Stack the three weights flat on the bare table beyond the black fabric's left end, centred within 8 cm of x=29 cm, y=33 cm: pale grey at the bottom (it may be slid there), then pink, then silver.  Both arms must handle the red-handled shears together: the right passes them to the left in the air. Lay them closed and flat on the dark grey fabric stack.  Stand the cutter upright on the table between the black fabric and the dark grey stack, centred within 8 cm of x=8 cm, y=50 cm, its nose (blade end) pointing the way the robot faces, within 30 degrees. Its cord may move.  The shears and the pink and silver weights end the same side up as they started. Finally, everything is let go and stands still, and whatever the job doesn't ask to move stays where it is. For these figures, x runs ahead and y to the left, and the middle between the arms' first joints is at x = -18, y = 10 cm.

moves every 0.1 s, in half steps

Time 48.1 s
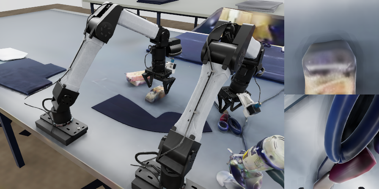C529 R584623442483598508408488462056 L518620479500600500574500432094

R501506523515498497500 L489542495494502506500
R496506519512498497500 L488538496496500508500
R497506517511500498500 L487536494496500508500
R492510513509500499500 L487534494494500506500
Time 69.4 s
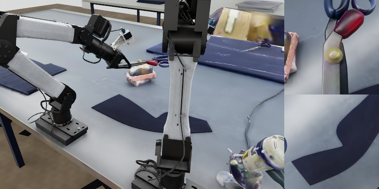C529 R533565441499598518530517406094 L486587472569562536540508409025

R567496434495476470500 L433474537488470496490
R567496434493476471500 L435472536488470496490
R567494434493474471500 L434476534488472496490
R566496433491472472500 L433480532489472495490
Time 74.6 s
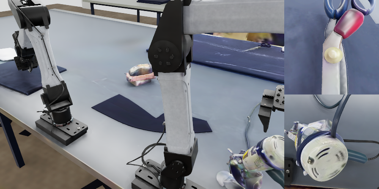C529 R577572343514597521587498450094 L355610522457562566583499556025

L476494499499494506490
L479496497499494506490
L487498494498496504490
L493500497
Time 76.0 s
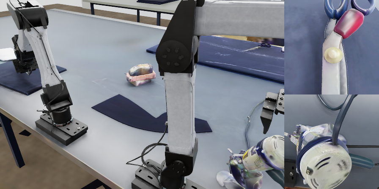C529 R579576345506597524586507450094 L351615523453561564581501558025

R504544507500502519500 L511562491
R502542503498502516500 L511556491
R498542504498500516500 L511544491
R496542505498500516500 L509534492
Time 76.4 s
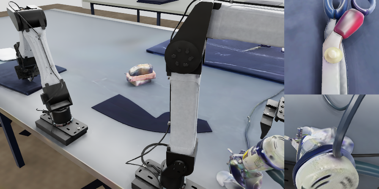C529 R579582347498596526585515450094 L351622523453561564581501558025

R494542506498500516500 L509526492
R494542506498500516500 L511522491
R495530503498500511500 L512520490
R497526502497500507500 L513520487
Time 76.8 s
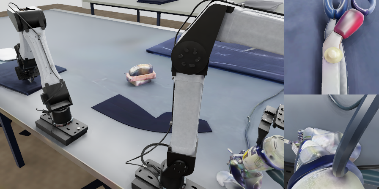C529 R578587349493596528584521450094 L351623523453560565581501558025

R497524502497500507500 L514520486
R495524503497500507500 L514522486
R498520501496498505500 L513520487
R493518500497498507500 L507512493
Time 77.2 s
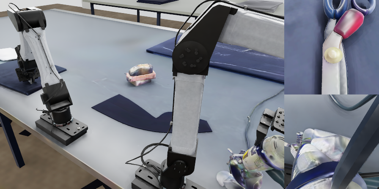C529 R578590349491596528583523450094 L352625522453560564581501558025

R488516501498498508500 L505508497
R482516502498498508500 L505508497
R484514501498498508500 L505508497
R488510501497498507500 L505508497499500498535
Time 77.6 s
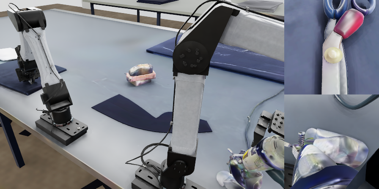C529 R577592350489595528583525450094 L352625522453560565581501558028

R493504500 L503506498499500498535
R494504499 L505508497498500497529
R493504497 L513526487490500492500
R493504497 L514532486488500489500
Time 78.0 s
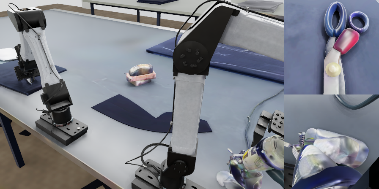C529 R577592350488595528583525450094 L351621524451555567581501558059

R493504497 L513532484488500489500
R494504499 L512530485489500491500
R494502499 L511524488490500492500
L509518492494500494500
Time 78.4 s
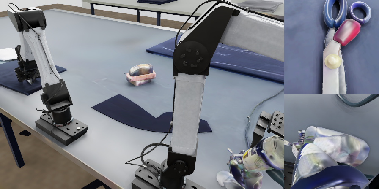C529 R576592350487596527583525450094 L352624522452559565581501558059

L506512494
L502506496
L502504499
hold
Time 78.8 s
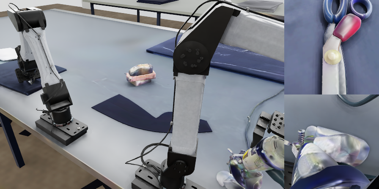C529 R576592350487596527583525450094 L352625522453560565581501558059

R498500501501500502460
R498500501501500502460
R500500500500500500460
R500500500500500500460
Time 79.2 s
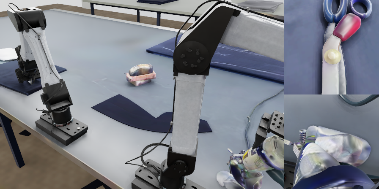C529 R576592350486595527583526450081 L352625522453560565581501558059

R500500500500500500460
R498494504502500499490 L503486493
R496486508503502498490 L507470488
R495474511506502498490 L516444480
R493460512506502498490 L520418475
